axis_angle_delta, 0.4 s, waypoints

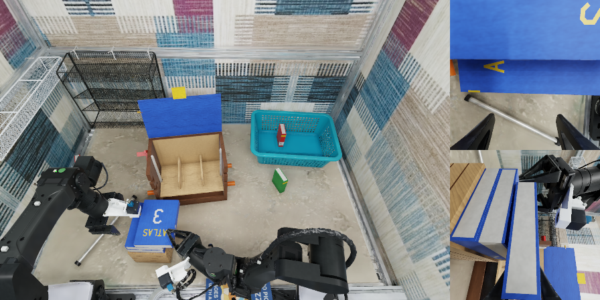R 159 87 154, 60 79 -6, 4 4 100, 24. L 208 252 142, 0 -29 -96, -100 5 -2, 69. Camera -115 -61 876, 63 -1 -78, -2 -100 0

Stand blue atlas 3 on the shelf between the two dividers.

right position: 1.2 -7.6 1.4; rotation: 0.17 0.75 -0.64 19.7; gripper: 0.0
left position: -0.4 -0.2 -0.2; rotation: -0.60 0.77 -0.20 1.3; gripper: 7.0
